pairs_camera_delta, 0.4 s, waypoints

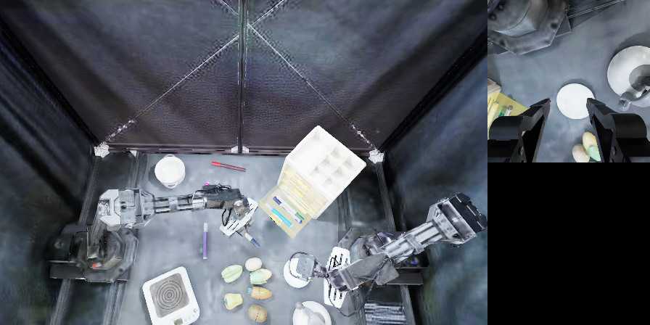R 266 342 888, 8 34 94, -28 91 -30, 41. L 2 250 1049, 9 65 76, -65 62 -45, 11. Camera 1134, 3 -44 -90

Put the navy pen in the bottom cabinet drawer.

R: position x=+0 y=+0 z=+0 grip=+1 | L: position x=+102 y=-64 z=+2 rotation rx=+18.2 ry=+19.3 rz=-5.2 grip=-11
